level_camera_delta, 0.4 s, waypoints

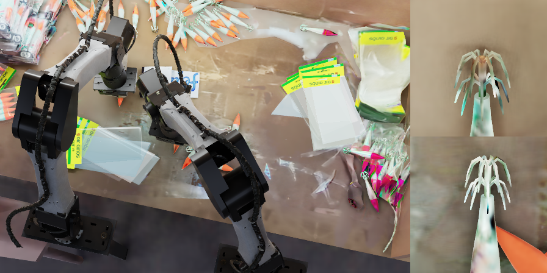R -73 1138 365, 0 100 -1, 97 0 -25, 25. L -217 1152 492, 0 100 -2, 100 0 -6, 14. Camera 1168, 0 95 31, 100 0 0

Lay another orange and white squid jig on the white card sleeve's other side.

R504517499500501500499 L500500500500500500494
